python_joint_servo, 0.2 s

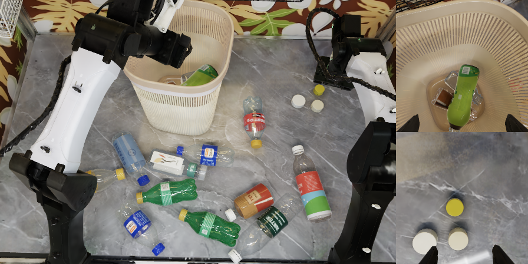R joints -1 129 117 -59 10 13, 516 -346 108, 31 -19 -93, -32 -94 9, 49. L joints -23 119 138 -67 11 4, 474 81 308, 55 -40 -74, -52 -85 8, 83. Camera -20 20 912, 42 0 -91, 2 -100 1
right.servo_j([-0.015, 2.248, 2.040, -1.026, 0.171, 0.234])
right.gripper.move(0.049)
left.servo_j([-0.403, 2.073, 2.407, -1.169, 0.184, 0.074])
left.gripper.move(0.083)

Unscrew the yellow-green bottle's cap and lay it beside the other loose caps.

right.servo_j([-0.021, 2.150, 1.944, -0.967, 0.162, 0.242])
right.gripper.move(0.050)
left.servo_j([-0.364, 1.757, 2.127, -1.123, 0.150, 0.111])
left.gripper.move(0.084)
